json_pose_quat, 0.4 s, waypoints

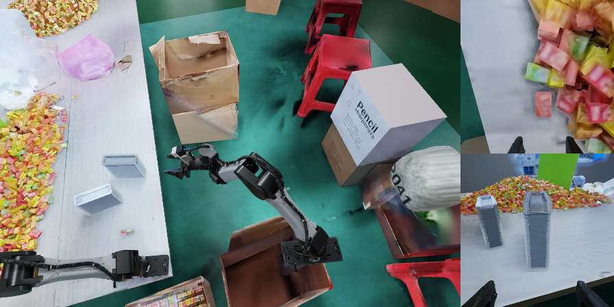R 368 207 99, 9 100 -3, 100 -9 -2, 70. L -76 827 48, 1 31 -95, 100 0 0, 35. Camera -146 -20 990, 52 -3 -86, -9 -100 -2
{"right": {"position": [0.368, 0.207, 0.099], "rotation": [0.476, -0.534, -0.477, -0.510], "gripper": 0.070}, "left": {"position": [-0.076, 0.827, 0.048], "rotation": [0.111, -0.699, -0.697, -0.114], "gripper": 0.035}}

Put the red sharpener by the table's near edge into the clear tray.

{"left": {"position": [-0.076, 0.829, 0.048], "rotation": [0.113, -0.699, -0.696, -0.116], "gripper": 0.036}}
